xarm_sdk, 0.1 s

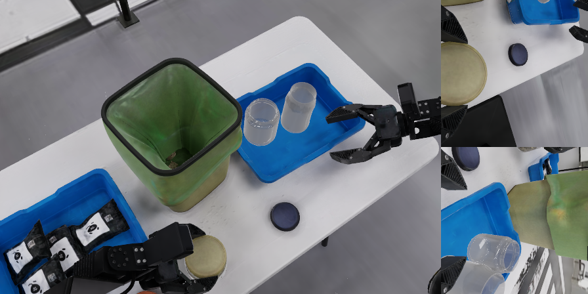R 432 -250 114, 52 74 -43, 83 -56 5, 89. L 352 129 127, -15 -68 -72, -96 28 -7, 84. Camera 168 220 953, 40 -26 -88, -55 -83 0
right.set_servo_cartesian([432.4, -250.2, 114.2, 173.1, -64.6, 62.2])
right.set_gripper_position(702)
left.set_servo_cartesian([352.4, 128.8, 126.6, -174.6, -43.9, -110.2])
left.set_gripper_position(659)

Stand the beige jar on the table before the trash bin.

right.set_servo_cartesian([398.9, -205.4, 117.5, 167.7, -63.7, 80.5])
right.set_gripper_position(780)
left.set_servo_cartesian([357.8, 78.2, 154.4, -165.2, -45.3, -124.4])
left.set_gripper_position(333)
